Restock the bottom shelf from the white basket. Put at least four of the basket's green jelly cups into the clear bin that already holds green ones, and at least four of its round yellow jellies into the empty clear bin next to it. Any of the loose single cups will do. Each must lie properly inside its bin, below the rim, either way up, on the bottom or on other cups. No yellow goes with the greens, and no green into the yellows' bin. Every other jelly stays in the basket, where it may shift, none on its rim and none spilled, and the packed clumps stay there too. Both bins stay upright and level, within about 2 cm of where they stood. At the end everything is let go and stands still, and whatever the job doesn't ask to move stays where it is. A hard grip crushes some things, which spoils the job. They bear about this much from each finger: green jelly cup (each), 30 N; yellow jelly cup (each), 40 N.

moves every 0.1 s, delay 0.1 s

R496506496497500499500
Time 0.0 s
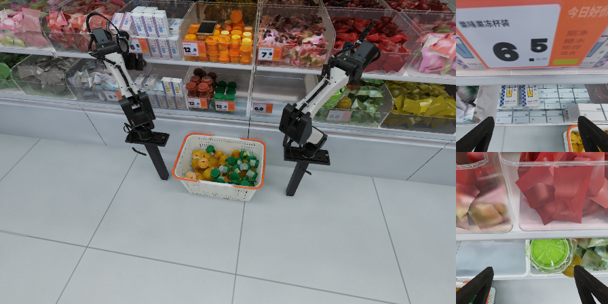C551 R611627456514552584599501483094 L393629489515555582598499483094

R492512492495500498500
R484518491492497496500
R477523490490494496500
R472527490488490496500
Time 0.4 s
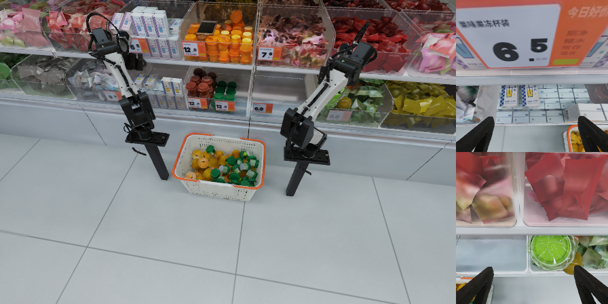C551 R608629455513555583599497487094 L393629489515555582598499483094

R472530490487489495500
R471531489487487495500
R472530489487487495500
R476529488488488494500
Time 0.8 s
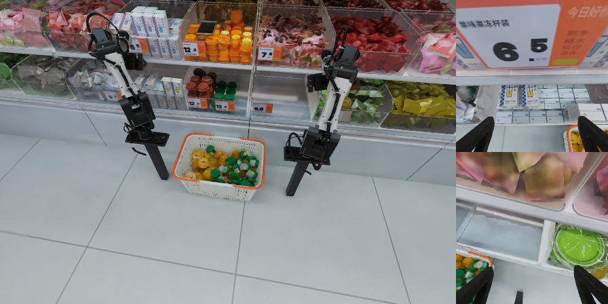C551 R597636453500562578599492507094 L393629489515555582598499483094

R476529489488488494500
R477532491487489493500
R477533493486489493500
R489526496489496494500
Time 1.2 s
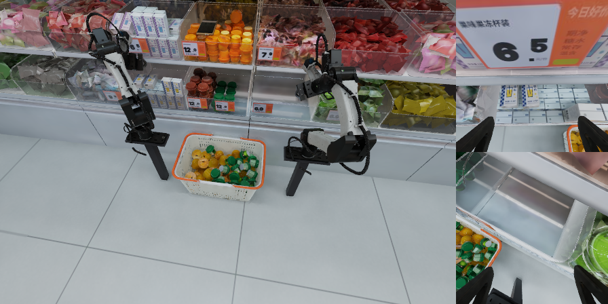C551 R584645450484572567593488535094 L393629489515555582598499483094

R488526498490496493500
R482526497491494493500
R480523496492492494500
R478521498494493494500
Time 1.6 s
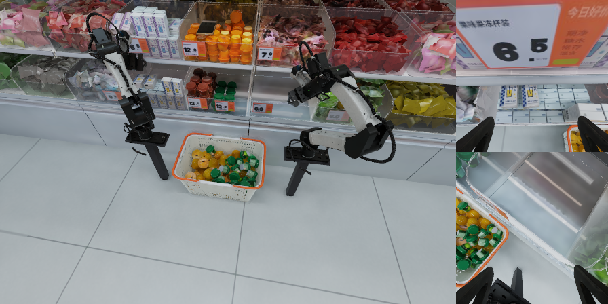C551 R576653448479580556585487550094 L393629489515555582598499483094

R475519500497493495500
R473516500498492496500
R472518499498492496500
R471519499498492496500
